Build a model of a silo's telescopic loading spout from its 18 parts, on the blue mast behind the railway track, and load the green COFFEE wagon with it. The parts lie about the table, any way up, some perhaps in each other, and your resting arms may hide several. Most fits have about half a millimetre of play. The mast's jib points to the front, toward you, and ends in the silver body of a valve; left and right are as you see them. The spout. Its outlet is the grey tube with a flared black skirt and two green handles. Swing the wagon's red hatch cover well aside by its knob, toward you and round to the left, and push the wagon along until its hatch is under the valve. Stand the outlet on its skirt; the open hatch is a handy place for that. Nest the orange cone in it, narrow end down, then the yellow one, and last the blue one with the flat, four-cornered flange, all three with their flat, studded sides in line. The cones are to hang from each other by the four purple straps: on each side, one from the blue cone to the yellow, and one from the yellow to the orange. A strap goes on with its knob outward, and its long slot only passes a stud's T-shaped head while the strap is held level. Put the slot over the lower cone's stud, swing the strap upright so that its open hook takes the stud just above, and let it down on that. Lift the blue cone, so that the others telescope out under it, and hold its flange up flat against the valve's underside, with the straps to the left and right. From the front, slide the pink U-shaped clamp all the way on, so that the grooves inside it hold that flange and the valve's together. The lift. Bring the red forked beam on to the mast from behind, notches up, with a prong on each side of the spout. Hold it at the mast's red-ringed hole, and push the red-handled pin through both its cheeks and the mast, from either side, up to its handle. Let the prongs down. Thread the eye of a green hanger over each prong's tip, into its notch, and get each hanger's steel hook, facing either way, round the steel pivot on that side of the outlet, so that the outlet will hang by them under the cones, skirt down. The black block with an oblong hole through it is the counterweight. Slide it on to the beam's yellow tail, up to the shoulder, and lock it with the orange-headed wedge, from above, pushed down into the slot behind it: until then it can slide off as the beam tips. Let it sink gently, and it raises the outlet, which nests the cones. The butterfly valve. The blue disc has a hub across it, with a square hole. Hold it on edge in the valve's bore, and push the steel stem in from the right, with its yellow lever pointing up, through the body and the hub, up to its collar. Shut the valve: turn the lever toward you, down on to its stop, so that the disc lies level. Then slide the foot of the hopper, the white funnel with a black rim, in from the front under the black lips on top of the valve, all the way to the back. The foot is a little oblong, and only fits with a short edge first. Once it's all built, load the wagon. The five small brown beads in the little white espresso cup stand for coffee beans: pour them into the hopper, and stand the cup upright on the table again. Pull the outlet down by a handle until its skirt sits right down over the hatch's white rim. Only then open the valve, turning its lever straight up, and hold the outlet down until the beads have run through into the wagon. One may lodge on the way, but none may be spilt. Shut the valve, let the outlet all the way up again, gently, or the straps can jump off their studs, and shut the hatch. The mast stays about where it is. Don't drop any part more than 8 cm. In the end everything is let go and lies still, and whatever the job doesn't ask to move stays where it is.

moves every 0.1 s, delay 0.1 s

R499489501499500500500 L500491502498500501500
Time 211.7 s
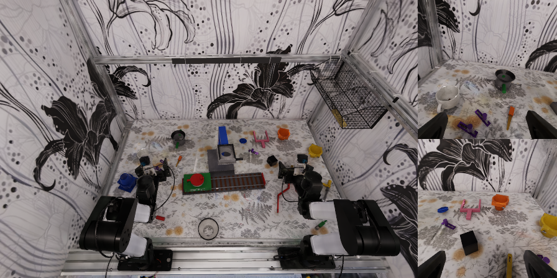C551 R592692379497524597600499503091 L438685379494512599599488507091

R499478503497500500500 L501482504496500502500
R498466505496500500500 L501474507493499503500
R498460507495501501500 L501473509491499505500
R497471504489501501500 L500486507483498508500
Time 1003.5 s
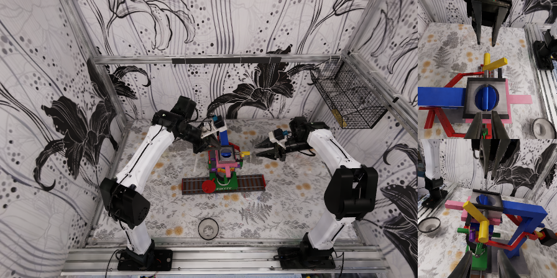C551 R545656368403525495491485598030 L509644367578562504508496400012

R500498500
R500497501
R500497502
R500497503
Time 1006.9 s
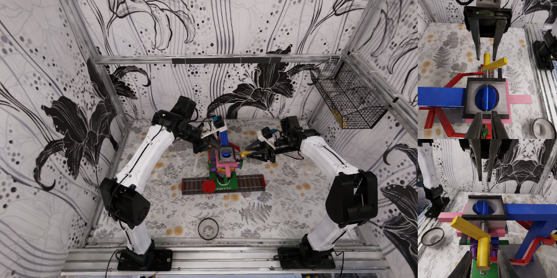C551 R536658368403526494494499600031 L509644367578562504508496400012

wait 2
R499500500499500500500
R499501499
R499501499498500501493
R499501499498500501493
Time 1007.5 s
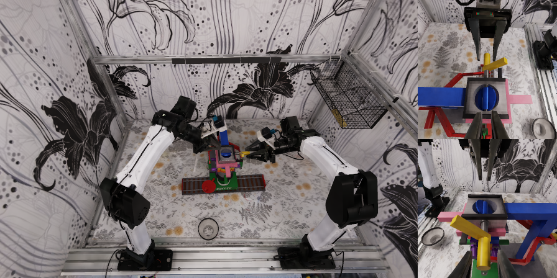C551 R535658368404526494494500600030 L509644367578562504508496400012

R499500499499500501484
R499498499499499501488
R499498499500499501493
R500498499
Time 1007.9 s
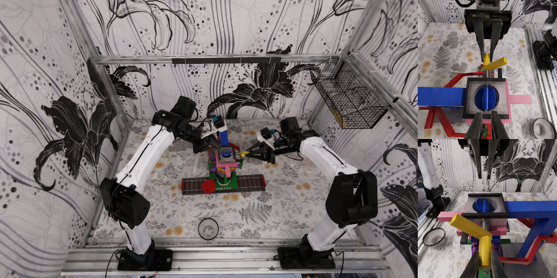C551 R535659367404526494494502600014 L509644367578562504508496400012

R500498500
R500498500
R500498500500500501486
R500497500500500501486
R500497500500500501486
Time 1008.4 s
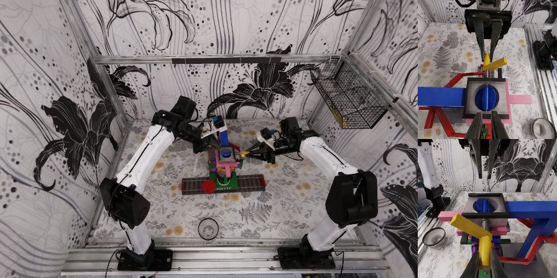C551 R535659367404526494494501600014 L509644367578562504508496400012

R500498500
R499498500
R499498500
R500498500
R500498500
R500498500
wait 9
R499499500507500501490
R499499500513500501490
R499499500520500501490
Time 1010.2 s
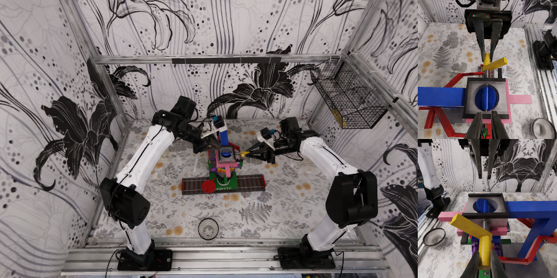C551 R535659367403526494494500600013 L509644367578562504508496400012

R498499501523500501490
R498499501525500501490
R498499501526500501490
R498499501526500500490
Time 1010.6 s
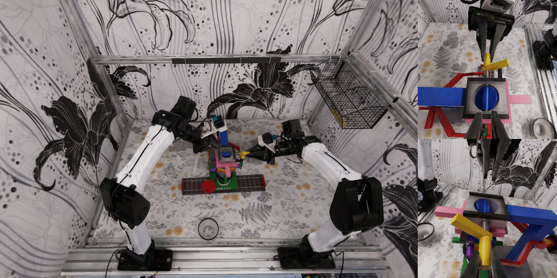C551 R535659367403524499495482598013 L509644367578562504508496400012

R498499501526500500490
R497499501527500500490
R498499501527500500490
R498499501527500500490
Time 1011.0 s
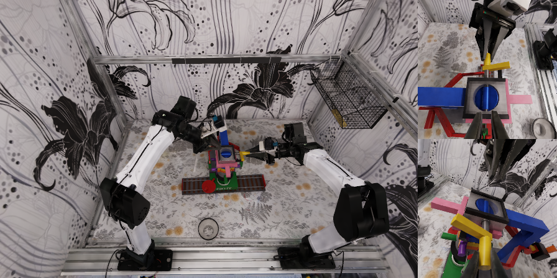C551 R535658368403523504495460592014 L509644367578562504508496400012

R497499501527500500490
R497499501524501500490
R497499501521501500490
R497499501517501500490
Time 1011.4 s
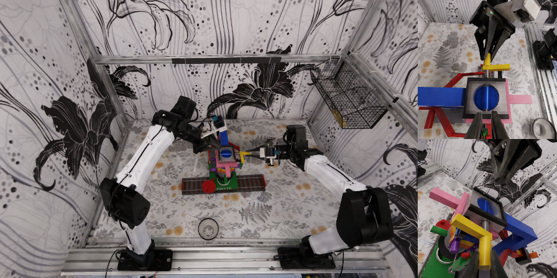C551 R535658368402520509495442581014 L509644367578562504508496400012

R497499501515501499490
R498499501514501499490
R498499501514501499490
R498499501511501499490
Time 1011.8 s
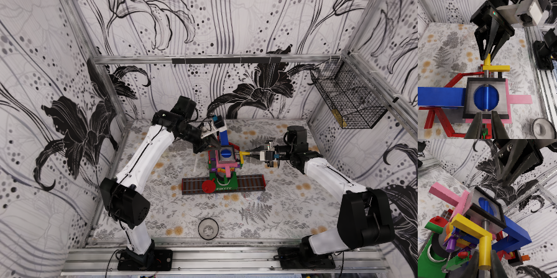C551 R535658368402518510495434575014 L509644367578562504508496400012

R498499500509501499490
R498500500507501499490
R498500500506502499490
R498500500505502499490
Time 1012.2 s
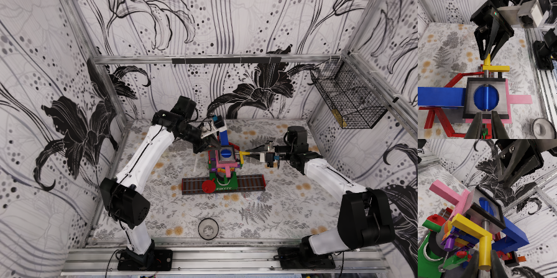C551 R535658369402518511495430572014 L509644367578562504508496400012

R498500500504501499490
R498500501
R498500501
R498500501
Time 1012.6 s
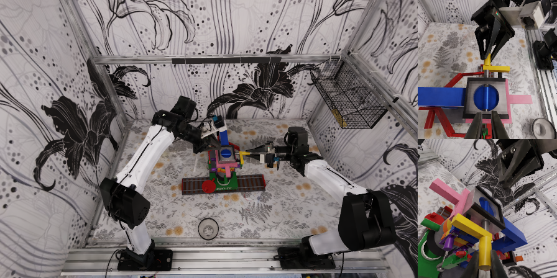C551 R535658368402518512496429570014 L509644367578562504508496400012

R498500501
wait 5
R498500501501501499516
R498500501501501499516
R499500501501501500514
R506504506498503499500
R508507507496504499500
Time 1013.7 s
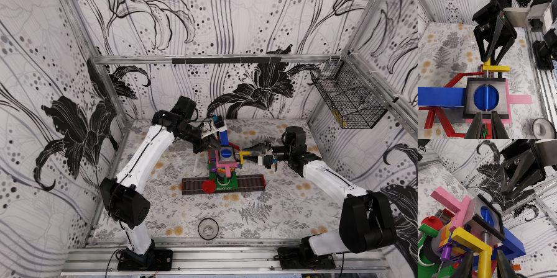C551 R532656367402517510494425566028 L509644367578562504508496400012

R508507506495504499500
R513506503495503499500
R517504500495501499500
R514503498496500500500
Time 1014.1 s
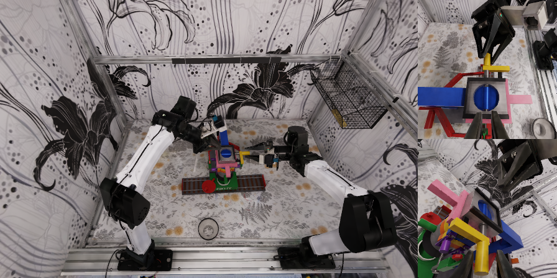C551 R535657369403518514496426567028 L509644367578562504508496400012

R512498494
R510493493500497501500
R510491493500496501500
R509489493501496502500
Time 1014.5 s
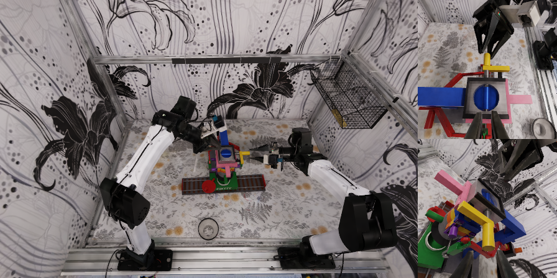C551 R540659369403520515496429570028 L509644367578562504508496400012

R508489492502496502500
R508491491501496502500
R508490492501496502500
R506489493501496502500
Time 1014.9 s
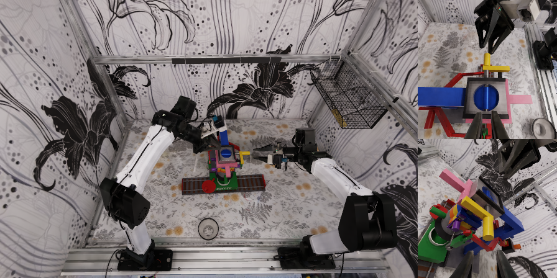C551 R544658369403520515496429570028 L509644367578562504508496400011

R503490493501496502500
R500492493500497502500
R499493494500497503500
R499492495500497503500
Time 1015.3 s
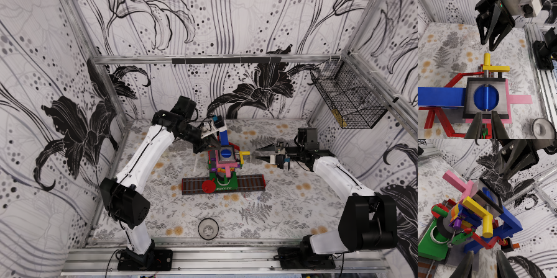C551 R545658368403521515495428569028 L509644367578562504508496400011

R499492495501497503500
R499493496501498502500
R499494498
R500496499
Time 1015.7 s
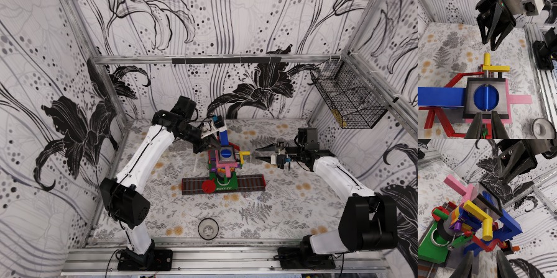C551 R545657367403519513495428569028 L509644367578562504508496400011

R500498500
hold
hold
hold
R504508489495502499540
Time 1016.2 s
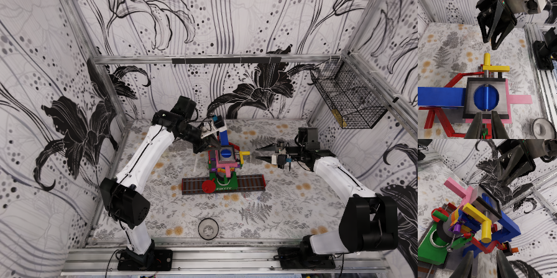C551 R545656367402518512495427569028 L509644367578562504508496400011

R507517477491504497540
R509524469487506496540
R503536466483506494523
R496544470481505492514
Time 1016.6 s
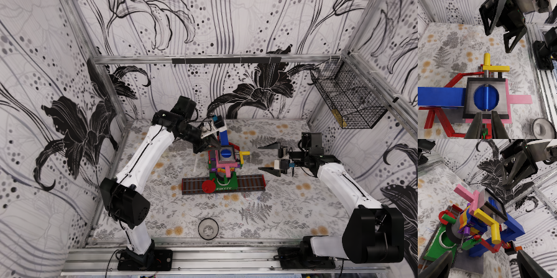C551 R546657360403520514496430572081 L509644367578562504508496400011

R493548473480505491500
R487549474480504490500
R485549475480505490500
R484547477482505489500
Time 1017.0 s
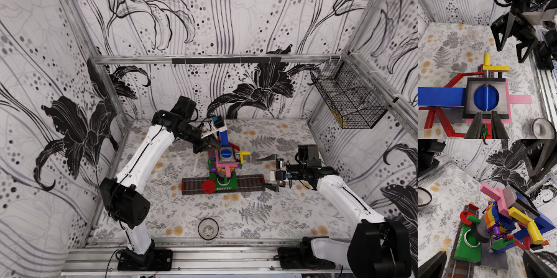C551 R544667350405528512494443582089 L509644367578562504508496400011

R484546480483506489500
R483544482484507489500
R483544482485507489500
R482543482486508489500
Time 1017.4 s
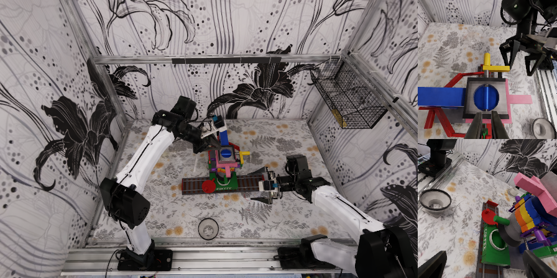C551 R538679341408538508490458590089 L509644367578562504508496400011

R481541483487510489500
R481539484488511490500
R480536485489513491500
R479534486489514492500
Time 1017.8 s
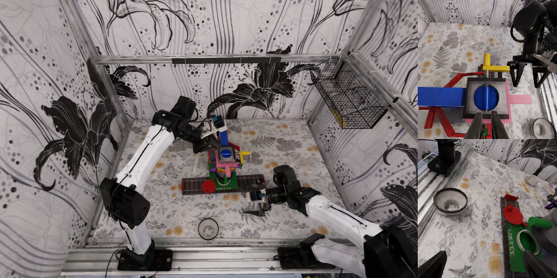C551 R531690332412548504488471595089 L509644367578562504508496400011

R482529489491514494500
R480525489492516496500
R478524487491517498500
R480521488492515499500
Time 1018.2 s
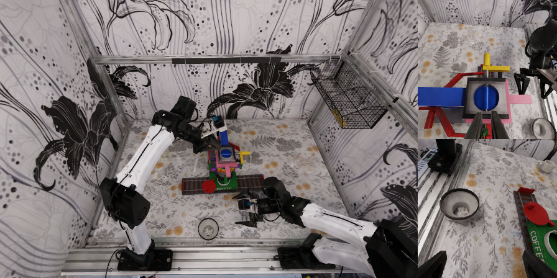C551 R523697324416553504493482598089 L509644367578562504508496400011

R479518489492517501500
R478513490493518503500
R477511487493516504500
R486508497496515504500
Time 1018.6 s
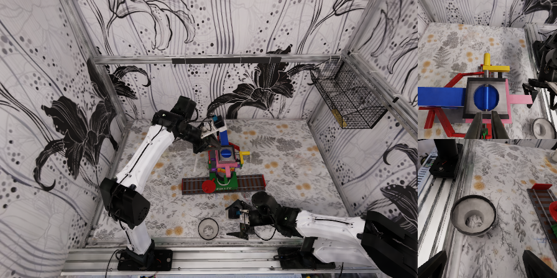C551 R516702315417555505500491600089 L509644367578562504508496400011

R487506503497514504500
R488506503498512504500
R487507499498509504500
R489506499499508504500
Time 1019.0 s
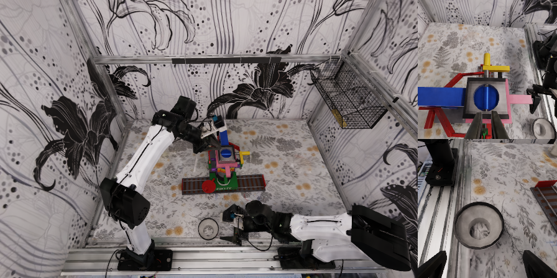C551 R511704313416554509509497600089 L509644367578562504508496400011

R491503500500508504500
R492503500500507504500
R493504500500506503500
R494505501500506503500
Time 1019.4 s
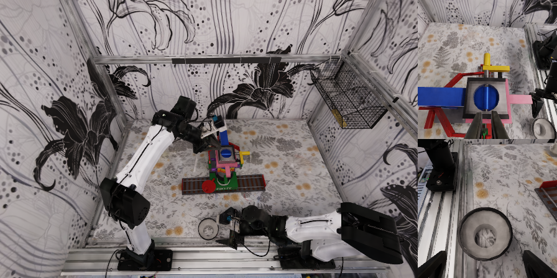C551 R507705310415552510512500599089 L509644367578562504508496400011

R494504500500506503500
R495502501501505503500
R497501502501505503500
R499501504502504502500
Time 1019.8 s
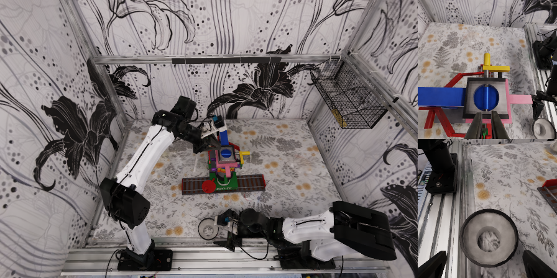C551 R506706309415551511514502599089 L509644367578562504508496400011

R499501503502504502500
R500502503502503501500
R500503502502503501500
R501503502
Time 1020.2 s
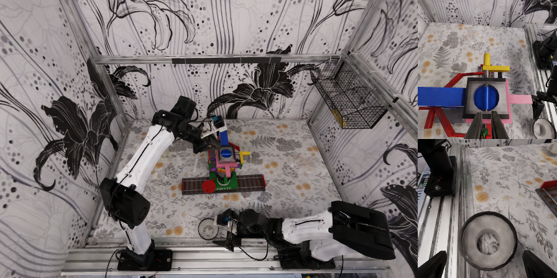C551 R505706310414550513516501599089 L509644367578562504508496400011

R502503501
R502502501
R502501501
R501501500
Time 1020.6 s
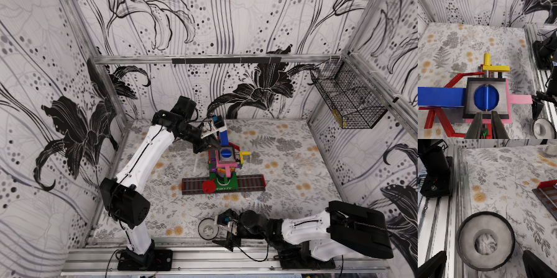C551 R505706310414549515518500598089 L509644367578562504508496400011

R501502499
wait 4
R493504501
R488508502
R484508503500501500500
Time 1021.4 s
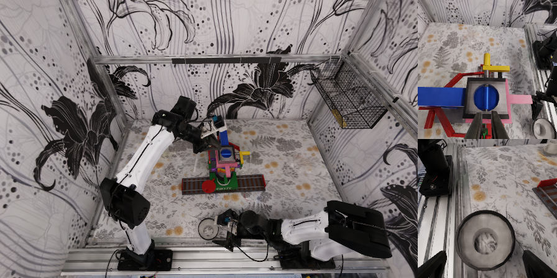C551 R505708310415551515518500598089 L509644367578562504508496400011

R480499505501501503500
R480488505502501506500
R481487506502501506500
R483490505501501505500
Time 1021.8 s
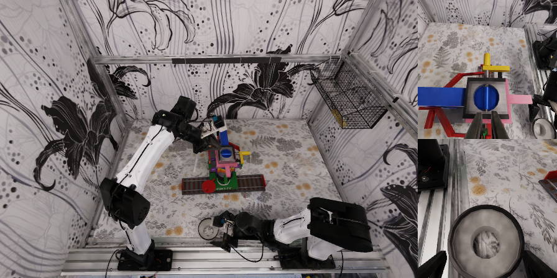C551 R503712311417553515518501598089 L509644367578562504508496400011

R483494504501501504500
R484495504501501504500
R484494504501500504500
R485492504501500504500
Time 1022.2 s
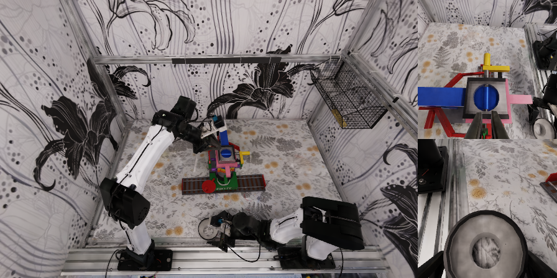C551 R500714311416552515519501598089 L509644367578562504508496400011

R487491504501500504500
R490491503501500503500
R492492503
R492492502
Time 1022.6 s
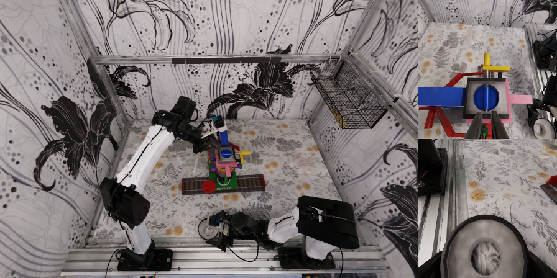C551 R499713311416552516519501598089 L509644367578562504508496400011

R492492502
R494494502
R497497501
hold
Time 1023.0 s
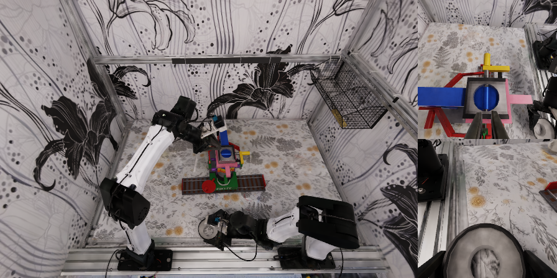C551 R497711312415550516518500598089 L509644367578562504508496400011

hold
hold
R501501500500500500460
R501501500500500500460
R501501500500500500460
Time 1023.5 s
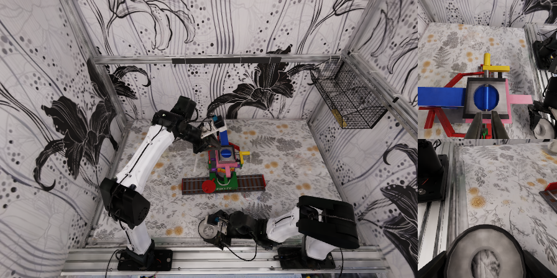C551 R497711312415549516518500598083 L509644367578562504508496400011

R501501500500500500460
R501500500500500500460
R501492500
R501484500
R501470500
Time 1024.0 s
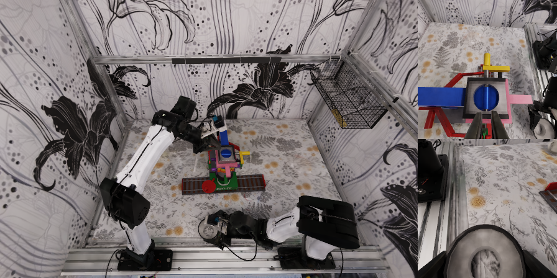C551 R497711312415550516519500598083 L509644367578562504508496400011

R499457500
R498466501
R500484500
R504503499499500496490
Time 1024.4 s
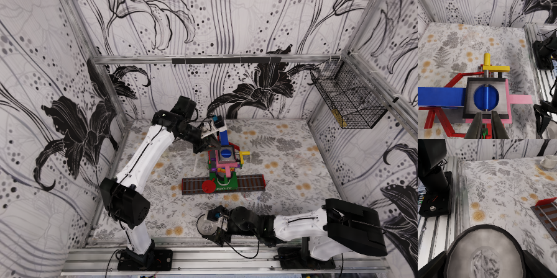C551 R496699312413546517518500598083 L509644367578562504508496400011

R504507499499500496490
R502502500
hold
R500498500
